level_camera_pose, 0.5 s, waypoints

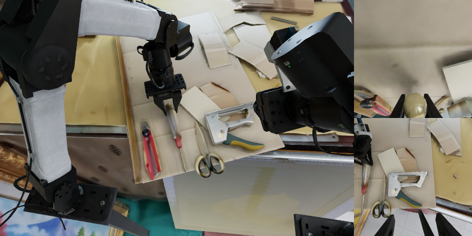R 154 359 245, -14 79 59, 97 -1 24, 56. L -55 526 353, 9 95 -29, 98 -2 22, 26. Camera 562, -6 85 53, 100 7 0
R538590311486579559597499524056 L486632338509595471598498522026

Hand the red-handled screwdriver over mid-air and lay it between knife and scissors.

R538590311486579559597499525056 L484635336506594466597502523000
